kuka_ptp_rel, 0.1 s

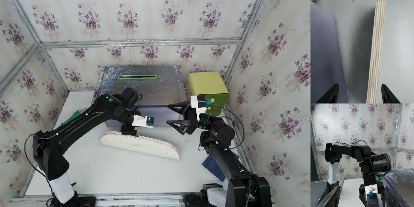R joints 2 68 38 84 -74 55, 225 -131 405, 12 97 22, 99 -12 -3, 67. L joints -41 105 101 -68 12 57, 288 9 207, 10 -37 -93, -98 14 -16, 66. Camera -133 -69 887, 65 -1 -76, -2 -100 0

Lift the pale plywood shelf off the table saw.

R: PTP_REL {A1 0.06, A2 -0.04, A3 0.15, A4 -0.23, A5 0.09, A6 -0.13}
R: GRIP(66.0)
L: PTP_REL {A1 0.04, A2 0.03, A3 -0.04, A4 0.30, A5 0.15, A6 0.19}
L: GRIP(66.5)
